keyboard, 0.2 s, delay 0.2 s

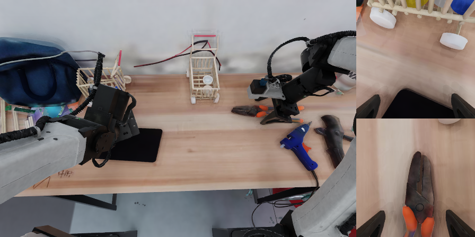R 266 522 305, -46 89 -2, 1 3 100, 81. L -180 525 241, -19 85 49, 93 0 37, 94. Camera 545, 2 89 46, 100 -2 0

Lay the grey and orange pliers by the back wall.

R> r1 x73
